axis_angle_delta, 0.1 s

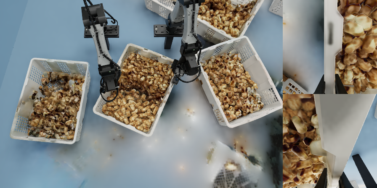R 277 -141 160, -29 0 -96, -41 -91 12, 19. L 284 227 158, 21 -20 -96, -41 -91 10, 15. Camera 760 9 1292, -31 1 -95, 2 100 1

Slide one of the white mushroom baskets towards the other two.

right position: 5.1 -0.8 1.2; rotation: 0.22 -0.62 0.75 10.2; gripper: 0.0
left position: 0.4 -1.2 3.0; rotation: 0.28 -0.53 0.80 13.1; gripper: 0.0
